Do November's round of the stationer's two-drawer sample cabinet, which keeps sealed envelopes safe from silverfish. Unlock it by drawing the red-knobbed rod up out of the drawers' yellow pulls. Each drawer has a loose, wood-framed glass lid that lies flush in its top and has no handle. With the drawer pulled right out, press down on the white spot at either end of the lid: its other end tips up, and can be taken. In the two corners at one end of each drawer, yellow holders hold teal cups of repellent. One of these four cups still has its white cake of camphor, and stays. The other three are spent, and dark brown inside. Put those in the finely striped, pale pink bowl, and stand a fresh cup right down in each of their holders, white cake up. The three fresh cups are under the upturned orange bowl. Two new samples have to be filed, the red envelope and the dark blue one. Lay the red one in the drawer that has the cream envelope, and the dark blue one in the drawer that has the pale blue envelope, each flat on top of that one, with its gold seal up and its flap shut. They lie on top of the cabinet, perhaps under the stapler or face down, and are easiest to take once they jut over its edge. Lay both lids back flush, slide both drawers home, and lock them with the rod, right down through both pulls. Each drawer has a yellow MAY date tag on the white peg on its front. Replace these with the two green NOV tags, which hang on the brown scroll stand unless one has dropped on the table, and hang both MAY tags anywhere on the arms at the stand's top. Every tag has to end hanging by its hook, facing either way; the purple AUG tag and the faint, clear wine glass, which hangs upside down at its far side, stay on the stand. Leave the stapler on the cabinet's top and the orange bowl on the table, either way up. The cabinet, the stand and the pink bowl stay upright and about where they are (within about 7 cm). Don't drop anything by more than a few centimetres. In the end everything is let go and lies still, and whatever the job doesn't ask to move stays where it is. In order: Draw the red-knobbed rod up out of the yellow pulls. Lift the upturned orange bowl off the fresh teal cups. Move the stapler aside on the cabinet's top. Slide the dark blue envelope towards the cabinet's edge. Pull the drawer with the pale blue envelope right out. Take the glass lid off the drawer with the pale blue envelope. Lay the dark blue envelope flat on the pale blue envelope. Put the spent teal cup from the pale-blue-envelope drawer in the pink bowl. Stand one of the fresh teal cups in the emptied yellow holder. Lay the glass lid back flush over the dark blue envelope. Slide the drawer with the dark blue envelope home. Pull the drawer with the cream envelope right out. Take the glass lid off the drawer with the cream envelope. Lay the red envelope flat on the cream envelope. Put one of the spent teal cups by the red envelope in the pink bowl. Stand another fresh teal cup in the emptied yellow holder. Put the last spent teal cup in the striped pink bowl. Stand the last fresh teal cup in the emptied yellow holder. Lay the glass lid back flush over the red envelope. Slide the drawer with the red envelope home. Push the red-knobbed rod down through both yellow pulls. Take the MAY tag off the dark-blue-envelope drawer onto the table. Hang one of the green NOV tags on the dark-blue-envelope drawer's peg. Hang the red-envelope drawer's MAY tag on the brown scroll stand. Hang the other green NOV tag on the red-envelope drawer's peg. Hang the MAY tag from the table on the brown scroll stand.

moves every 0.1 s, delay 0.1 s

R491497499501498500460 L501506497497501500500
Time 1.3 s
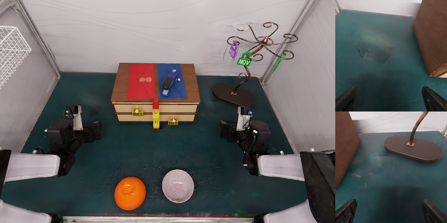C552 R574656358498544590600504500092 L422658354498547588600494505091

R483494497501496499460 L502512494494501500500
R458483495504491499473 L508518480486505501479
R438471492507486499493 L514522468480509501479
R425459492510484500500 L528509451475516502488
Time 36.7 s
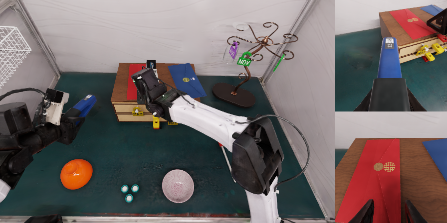C552 R487627377486552584599507512043 L431620335527551582595500469034

R503501501
R502501501
R502501500
hold
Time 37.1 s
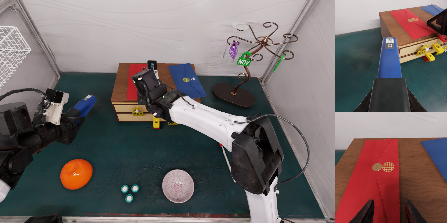C552 R487628377487551585599507511043 L431620335527551582595500469034

hold
R501498500
R500498500
R500498500
R498499500500498501500
R496499499499496500500
R496503503498493500500
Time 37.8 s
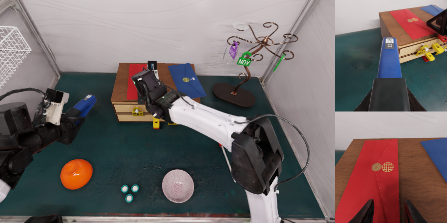C552 R487628377487551585599508511043 L431620335527551582595500469034

R496507507496489500500
R497509510496488500500
R500511514496489499500
R500515511497492499500
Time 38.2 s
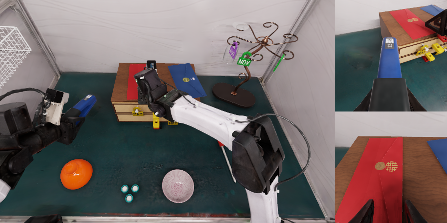C552 R487629379480553582598508518043 L431620335527551582595500469034

R497518506498494499500
R496518502498495499500
R498519500498497499500
R490516499498498499500
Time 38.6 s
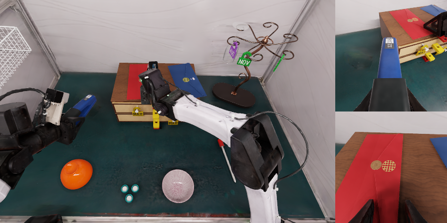C552 R488633380479555581598508520043 L431620335527551582595500469034

R483512497498498499500
R474512496497498498500
R465513492496498498500
R461513489496498497500
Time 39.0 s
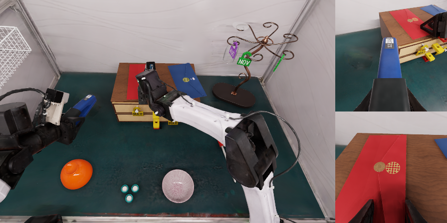C552 R482633381478553582598509520043 L431620335527551582595500469034

R462514487495498497500
R464513488495499497500
R465512489495499497500
R470511491496499497500
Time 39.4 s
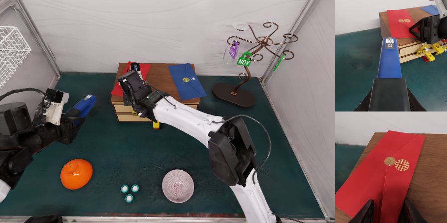C552 R468633379476553582597509522043 L431620335527551582595500469034

R475510491497499497500
R487510493497499497500
R495510495497500497500
R503506496496500496500
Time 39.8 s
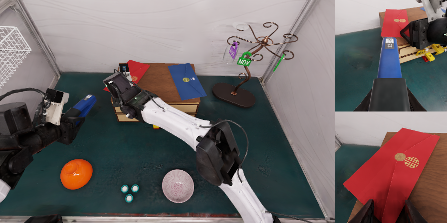C552 R462633378476552582597510523043 L431620335527551582595500469034

R507502496496499496500
R508491499497500497500
R509481501499500499500
R516469496502501500506
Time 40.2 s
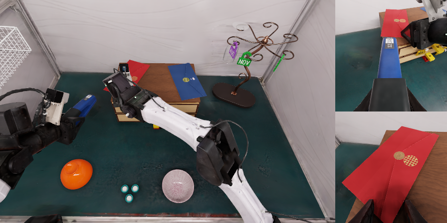C552 R463632377477554581597508522043 L431620335527551582595500469034

R521461490504502502506
R539461471506504502500
R550456458510505503500
R558461450513507505500 L503497510502498501490
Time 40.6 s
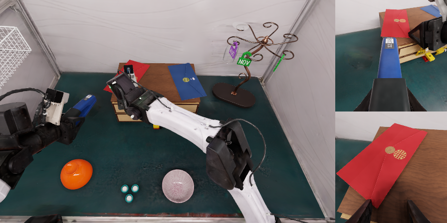C552 R475632369482556581598503519049 L431620335527551582595500469034

R552464449515507507500 L507495520504495501490
R545480451517508509500 L526498537503497500490
R544494455517509509500 L541500550502498500490
R536519465517509508500 L552500560502499499490
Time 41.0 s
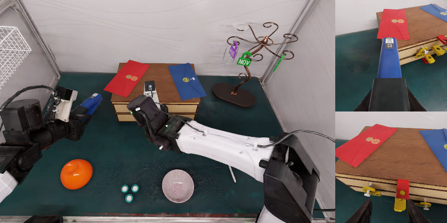C552 R492630350486547587599502514049 L440624342528553580594500466034

R527536475516509507500 L554495565504498499490
R509550495514509505500 L553492568506497499490
R495558509512509503500 L554491568507496499490
R483553520510507503500 L555493567507497499490
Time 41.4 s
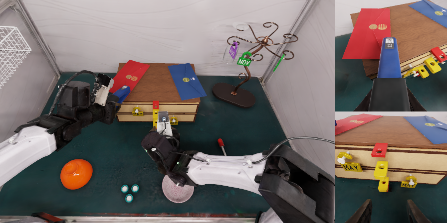C552 R499650344494537593600499507049 L461627361532556577592500462034

R481545521508505503500 L555496565506497498490
R481520519508504504500 L548496558505497498490
R482502518507503506500 L542497551505498498490
R489492513506502505500 L528496537504497499490
